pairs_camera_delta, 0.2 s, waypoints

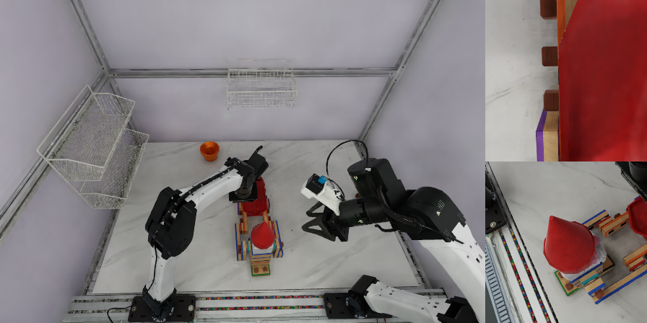R 164 147 582, -69 32 65, 42 -56 72, 44. L -1 141 896, -3 43 90, 100 -5 5, 30. Camera 878, 0 -65 -76

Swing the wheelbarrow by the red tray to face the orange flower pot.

R: position x=+0 y=+0 z=+0 rotation rx=+0.5 ry=-0.4 rz=-0.4 grip=+1 | L: position x=+0 y=+0 z=+1 rotation rx=-0.2 ry=-0.3 rz=-0.2 grip=-30
